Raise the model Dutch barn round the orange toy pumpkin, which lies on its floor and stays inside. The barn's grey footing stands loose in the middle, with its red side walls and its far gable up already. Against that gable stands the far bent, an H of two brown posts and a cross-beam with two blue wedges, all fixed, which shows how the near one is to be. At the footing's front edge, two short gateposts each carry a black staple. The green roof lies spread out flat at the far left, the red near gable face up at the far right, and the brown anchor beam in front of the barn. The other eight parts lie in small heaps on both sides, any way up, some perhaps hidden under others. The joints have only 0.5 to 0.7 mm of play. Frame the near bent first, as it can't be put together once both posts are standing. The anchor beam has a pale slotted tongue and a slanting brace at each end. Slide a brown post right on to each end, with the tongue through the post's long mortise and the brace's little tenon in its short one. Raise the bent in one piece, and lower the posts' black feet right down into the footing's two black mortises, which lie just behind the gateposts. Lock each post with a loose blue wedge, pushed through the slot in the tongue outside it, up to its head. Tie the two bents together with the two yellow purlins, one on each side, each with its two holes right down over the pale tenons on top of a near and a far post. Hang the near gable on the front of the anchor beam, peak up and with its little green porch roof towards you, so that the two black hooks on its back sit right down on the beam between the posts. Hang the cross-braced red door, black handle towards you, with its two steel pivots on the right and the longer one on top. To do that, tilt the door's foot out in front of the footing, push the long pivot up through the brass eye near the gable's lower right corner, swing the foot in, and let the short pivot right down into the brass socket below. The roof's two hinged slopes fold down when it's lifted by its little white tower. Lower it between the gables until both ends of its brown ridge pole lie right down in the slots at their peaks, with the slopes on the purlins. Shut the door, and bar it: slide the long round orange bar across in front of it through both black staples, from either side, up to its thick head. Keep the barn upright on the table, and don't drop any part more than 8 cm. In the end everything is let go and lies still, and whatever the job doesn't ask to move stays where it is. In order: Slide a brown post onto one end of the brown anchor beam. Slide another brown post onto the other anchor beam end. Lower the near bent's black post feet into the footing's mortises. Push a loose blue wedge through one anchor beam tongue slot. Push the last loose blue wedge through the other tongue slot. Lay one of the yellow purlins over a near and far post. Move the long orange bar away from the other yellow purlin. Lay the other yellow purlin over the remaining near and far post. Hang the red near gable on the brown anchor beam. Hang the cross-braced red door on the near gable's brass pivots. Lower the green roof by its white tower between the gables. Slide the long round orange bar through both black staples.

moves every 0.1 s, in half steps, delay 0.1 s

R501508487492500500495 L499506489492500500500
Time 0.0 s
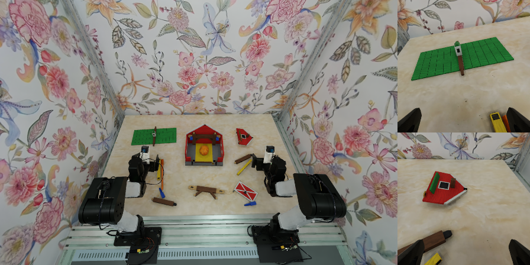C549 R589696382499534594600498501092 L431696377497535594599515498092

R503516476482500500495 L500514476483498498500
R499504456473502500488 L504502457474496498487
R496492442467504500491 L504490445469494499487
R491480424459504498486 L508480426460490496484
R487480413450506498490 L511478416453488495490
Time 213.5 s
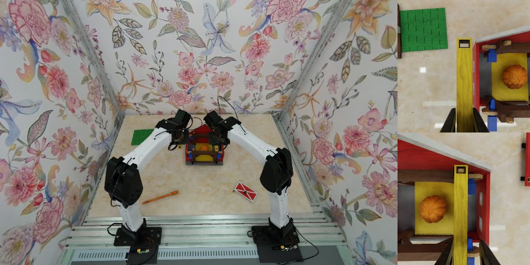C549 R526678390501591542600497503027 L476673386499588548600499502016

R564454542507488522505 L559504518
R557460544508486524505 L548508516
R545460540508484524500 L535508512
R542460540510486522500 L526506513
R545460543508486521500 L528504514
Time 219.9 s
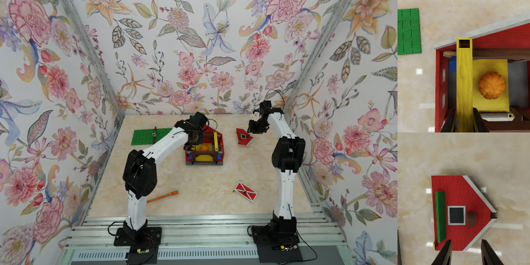C549 R580697424479593530598522502032 L493679391500587549600499502016

L500508500
L499506501
L497504503
hold
hold
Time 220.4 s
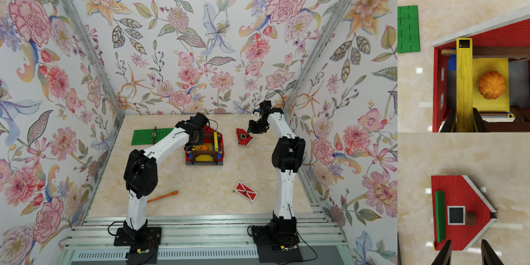C549 R580697424479593530598522502032 L493681390499588548600499502016

L499496501
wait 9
L500500500499500501490
L500504500
L501508501497502503490
L501512501
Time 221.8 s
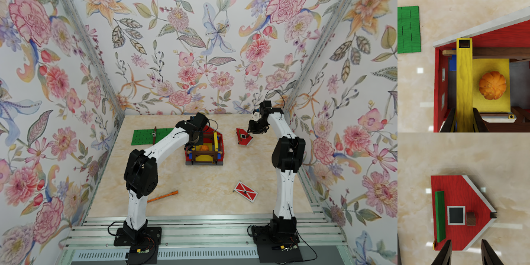C549 R581697424479593530598521502032 L493681390499588548600500503016

L503516503
L503516503
L500514500
L499516499
L499516499
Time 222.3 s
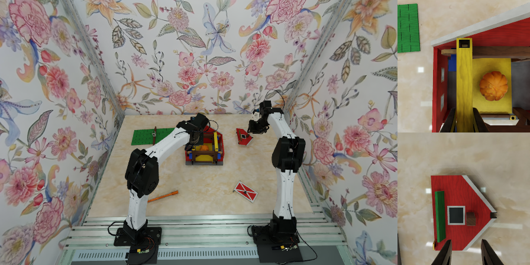C549 R581697424479593530598521502032 L493682391498588547600501503016

L499516499
L499512499
L499510499
L499506499
L499504499
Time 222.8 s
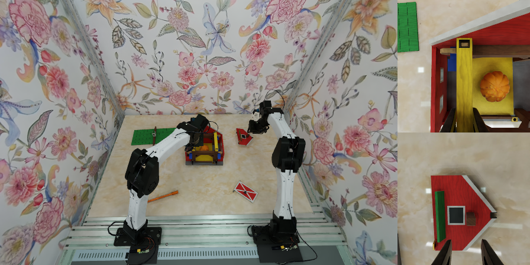C549 R581697424479593530598521502032 L493684391498588547600501502016

L499504499
L499504499
R500510508503500500500 L501496501500500500514
R501518514506500500500 L503486506501500499500
R499530516 L502486504501500499509
R499542513 L502486504
R498544509 L501486501
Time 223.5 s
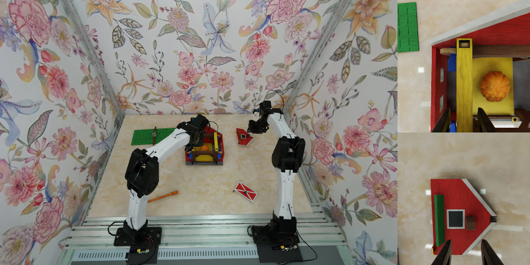C549 R581698425479592532598521502032 L493684391498588547600501502027

R497542506499500501500 L500486500
R497538506 L497478492497500500500
R496536504 L494468486496498502500
R496532502 L492450479
R496528502 L493438478
